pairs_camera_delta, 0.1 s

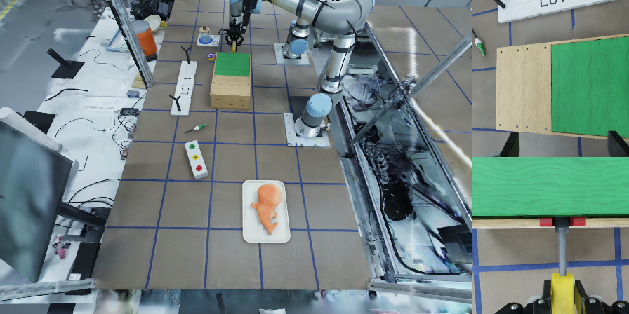R -13 -773 1458, -3 59 81, -100 -4 -1, 22. L 39 -704 1142, -25 70 67, 3 -69 73, 85. Camera 1014, 3 -48 -87

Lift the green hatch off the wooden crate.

R: position x=+0 y=+8 z=-4 rotation rx=-2.2 ry=-0.1 rz=+0.0 grip=-22 | L: position x=+0 y=+0 z=+0 grip=+1
